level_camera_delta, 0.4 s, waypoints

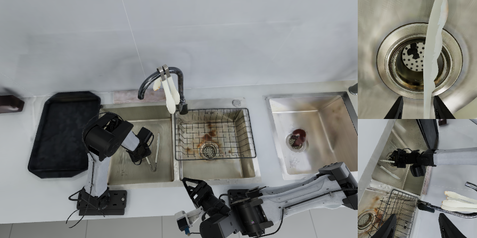R 25 703 36, -66 48 58, -27 -87 41, 59. L -206 1037 210, -2 100 3, 88 0 47, 42. Camera 885, -1 93 37, 100 1 0

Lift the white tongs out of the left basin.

R500500500500500500501 L505503508503501498499
